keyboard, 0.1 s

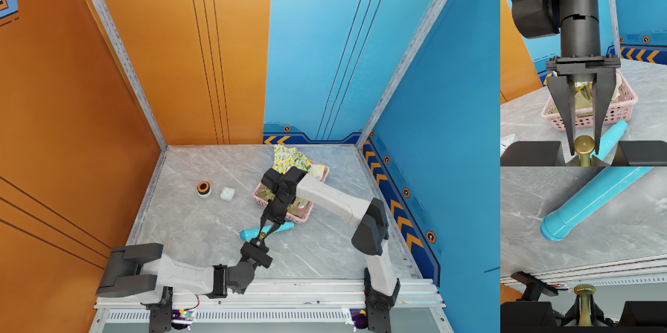R 42 711 283, -39 85 -36, 86 19 -48, 18. L 33 744 279, 47 10 88, 85 23 -48, 12. Camera 879, 0 77 64, 100 1 0

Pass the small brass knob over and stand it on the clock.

R> z28 L> f1 s1 x12
